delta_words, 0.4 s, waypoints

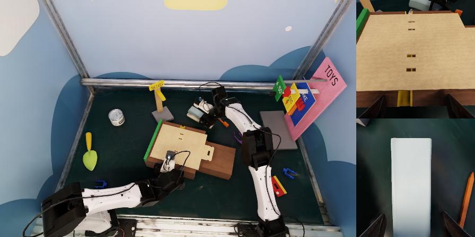R 128 929 630, -41 86 29, 57 0 82, 69. L -36 866 337, 24 59 77, 95 1 -30, 81. Camera 963, -1 83 56, 100 1 0

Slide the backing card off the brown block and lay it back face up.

R right 4 up 123 near 65 tipnear 12 cw 5 tipleft 15 open 1 L left 1 down 5 away 4 tipaway 0 close 1
